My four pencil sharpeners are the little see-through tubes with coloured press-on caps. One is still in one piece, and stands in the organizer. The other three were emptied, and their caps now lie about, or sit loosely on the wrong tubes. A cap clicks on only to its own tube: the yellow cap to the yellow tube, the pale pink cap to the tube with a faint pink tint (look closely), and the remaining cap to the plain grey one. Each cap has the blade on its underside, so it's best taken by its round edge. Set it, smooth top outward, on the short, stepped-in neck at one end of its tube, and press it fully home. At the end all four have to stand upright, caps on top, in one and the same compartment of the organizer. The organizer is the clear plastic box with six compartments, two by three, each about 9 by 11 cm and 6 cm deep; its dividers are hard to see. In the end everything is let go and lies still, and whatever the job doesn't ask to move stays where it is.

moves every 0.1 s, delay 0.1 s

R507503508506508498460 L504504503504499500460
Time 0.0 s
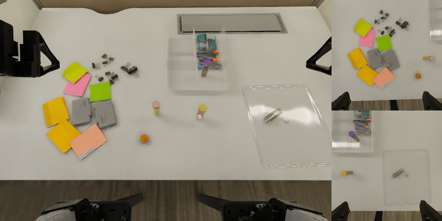C566 R577562301500588547600499502094 L441561301501589546600500498093

R514507515512517496460 L508508506508497501460
R519518516517527494469 L517520502511496500471
R521521516522533493490 L524524500515496500491
R522527515525537493495 L529531497516495500500
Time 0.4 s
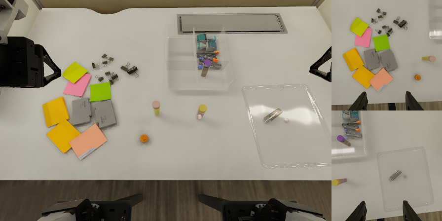C566 R580572303512585551599495484045 L447570299502587549600499497046

R524529516526539493500 L531533498517495499500
R524533517526540493500 L531535499517494498500
R524534517526541493500 L530535500517493497500
R523534516528541493500 L531534500518492497500
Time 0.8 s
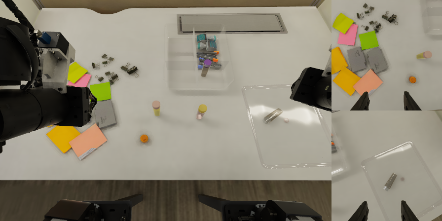C566 R584591304536576554588492452045 L460586292504582556600500494046

R522532514529541493500 L532533501518492496500
R520535514527538493500 L534534501518492495500
R518538513525536494500 L535534501518492494500
R514536510519527494500 L536535501516494494500
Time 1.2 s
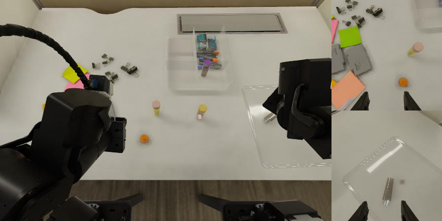C566 R588610305559565548567495426045 L474603287507576565599500490046

R510533507514519495500 L535535501515495493500
R507521505510512496500 L524532504512495495500
R505514503507507497500 L516529506509496496500
R504507502505504497500 L507519510507496497500
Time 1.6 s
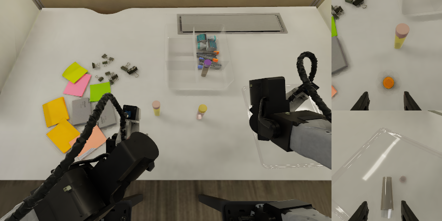C566 R589622305567561543556497417045 L483619284509573568599501486046

R503506500503503497500 L502513510505497498500
R503502500501502497500 L500507508504497498500
R503498499501502498500 L499504507504498499500
R503496499501502498500 L498501505503498500500
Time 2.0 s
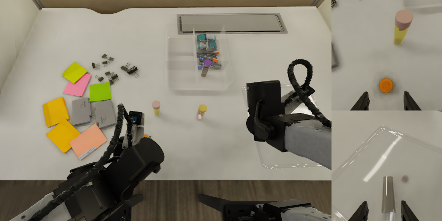C566 R590624306567560544555499417045 L484624285509572569599500487046

R503496498501502498500 L497499504503498500500
R502496498501502498500 L497497504502498500500
R502496499501502498500 L497498503502498501500
R503496498501502497500 L497498503502498501500
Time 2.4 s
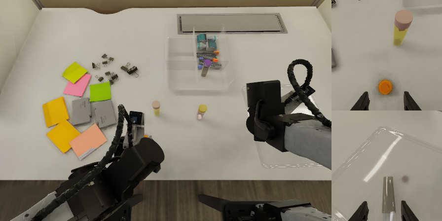C566 R590624306567560544555499417045 L484624285509572569599500488046

R502496499 L497498503
R503496498 L497498503
R503497498 L497498503
R502497498 L497498503
R502497498 L497498503
R503497498 L497498503
R503497498 L498499502
R503497498 L498499502
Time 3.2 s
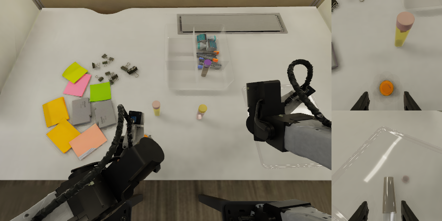C566 R590624306567560544555499417045 L483624285508571570599501488046

R503497498
R503497498
R502498498
R501498498
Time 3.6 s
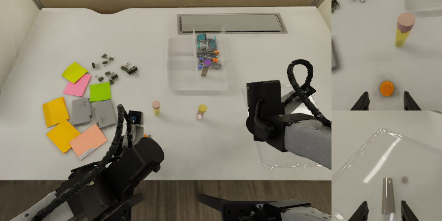C566 R590623306569558543554499416045 L483624286507571570599501489046

hold
hold
hold
hold
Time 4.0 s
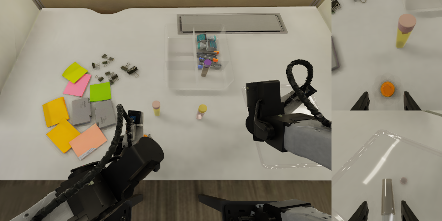C566 R590623306569558543554499416045 L483624286507571570599501489046

R501507501501499501500 L504506503502500498500
R503513503503499501500 L509511506503501496500
R504519503 L508517507503501496500
R503520504 L507516507502501497500
R503515505502499501500 L507511506502501497500
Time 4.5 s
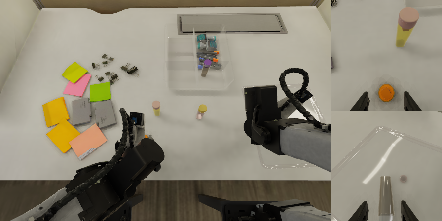C566 R591628305569557543554499416045 L483630287506571571599502490046

R502511506 L508506506502501496500
R502508505501499501500 L507505504501502497500
R502509504 L504507503
R501508502 L503506501
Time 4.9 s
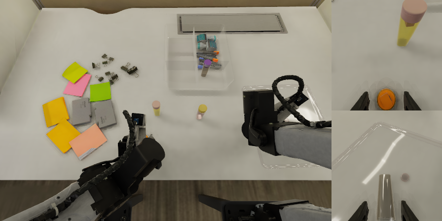C566 R591631305570557544554500416045 L484632288507569572600500490046

R501509501498499501500 L503508499498502500500
R502509500 L503509498498502500500
R501508500 L502508498497502500500
R501505501 L502505498
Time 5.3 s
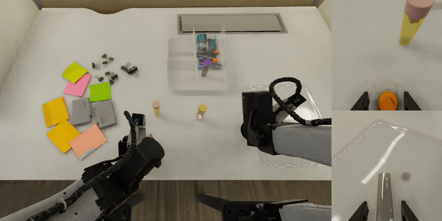C566 R592633305570557543554499416045 L483634289505570572600502491046

R500503501 L503502498
R500503501 L504502497
R500503501 L504502497
R500503501 L504502497
R500503501 L504502497
R500503501 L504502497
R500503501 L504502497
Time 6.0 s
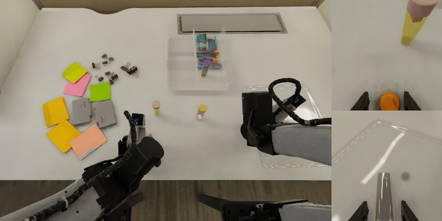C566 R592633305570557544554499416045 L483634289506570572600502491046

R500503501 L503502497
R500502500 L502502498
L501501498
hold
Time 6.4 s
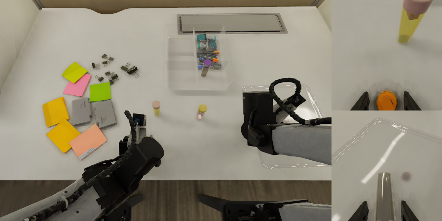C566 R592633305569557544554498416045 L484634288507570571599501489046

hold
R500501500499500501460 L500501499500500500460
R500501500499500501460 L500501499500500500460
R500500500499500501476 L500500499500500500475
